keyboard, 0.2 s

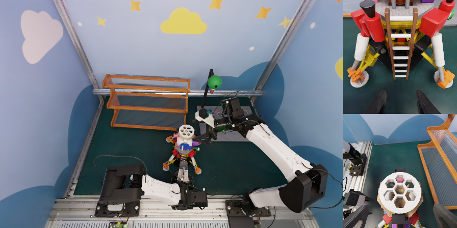R 121 600 404, -87 49 9, 11 1 99, 92. L 71 808 281, 8 55 83, 100 -1 -9, 44. Camera 882, 2 77 64, 100 -2 0

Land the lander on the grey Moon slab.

R> a4 f3 w2 L> a1
